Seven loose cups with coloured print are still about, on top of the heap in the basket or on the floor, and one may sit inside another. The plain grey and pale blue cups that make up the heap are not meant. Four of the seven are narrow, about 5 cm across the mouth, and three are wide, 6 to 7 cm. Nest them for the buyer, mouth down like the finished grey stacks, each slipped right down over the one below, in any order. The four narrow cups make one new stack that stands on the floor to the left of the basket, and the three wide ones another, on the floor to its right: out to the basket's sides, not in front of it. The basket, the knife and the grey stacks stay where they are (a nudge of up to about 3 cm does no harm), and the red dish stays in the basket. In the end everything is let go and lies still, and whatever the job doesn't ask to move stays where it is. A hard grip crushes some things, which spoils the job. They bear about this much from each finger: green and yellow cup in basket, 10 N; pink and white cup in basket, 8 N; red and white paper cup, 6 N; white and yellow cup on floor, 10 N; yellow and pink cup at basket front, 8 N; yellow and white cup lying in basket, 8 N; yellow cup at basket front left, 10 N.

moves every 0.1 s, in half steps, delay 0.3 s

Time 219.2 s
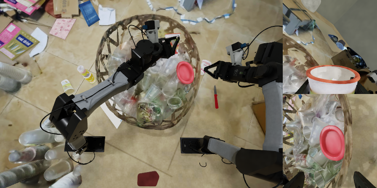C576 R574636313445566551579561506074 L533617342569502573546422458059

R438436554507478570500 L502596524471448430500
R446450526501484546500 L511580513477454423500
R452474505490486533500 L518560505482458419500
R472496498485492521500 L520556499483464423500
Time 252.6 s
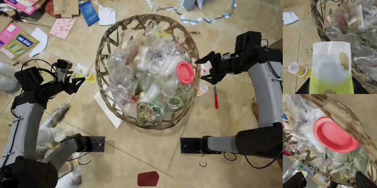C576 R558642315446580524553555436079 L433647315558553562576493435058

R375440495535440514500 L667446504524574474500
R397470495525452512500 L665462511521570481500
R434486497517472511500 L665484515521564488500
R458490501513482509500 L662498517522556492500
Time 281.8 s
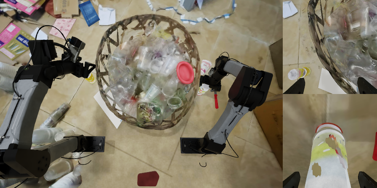C576 R605717313492597479593500464087 L439642327540574554586491449082

R527472606562516494495
R516510589558518500495
R497522570552524498500
R486520559548528497500
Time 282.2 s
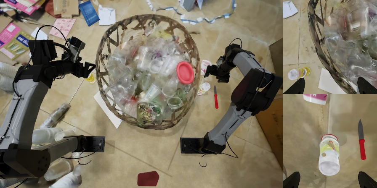C576 R613703331500600505592502462085 L439642327540574554586491449082

R482520557545534491500
R478522556543538485500
R474542536529534490500
R479570510516528495500
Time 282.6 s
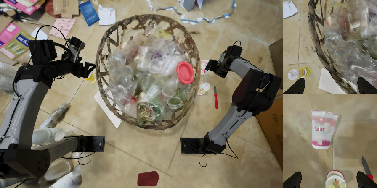C576 R616709346509592538588510453082 L439642327540574554586491449082

R489582481500522500500
R490574467490514503500
R488540475492508503500
R487516487
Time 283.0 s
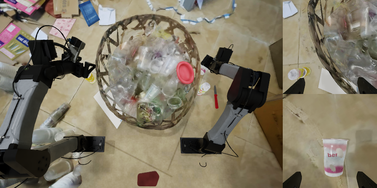C576 R615715355521583552582514445082 L439642327540574554586491449082

R485510489
R485512487
R485512487
R485512487
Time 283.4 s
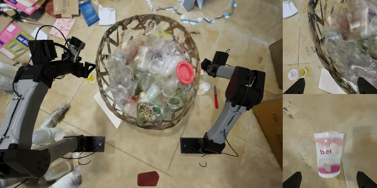C576 R615718353522584550581513442082 L439642327540574554586491449082

R483512487
R483512487
R485510489
R489508489
R489508489
R489508489
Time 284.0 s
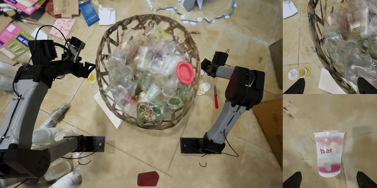C576 R614719353522584550580513442082 L439642327540574554586491449082

R489508489
R489508489
R491506493
R494500498
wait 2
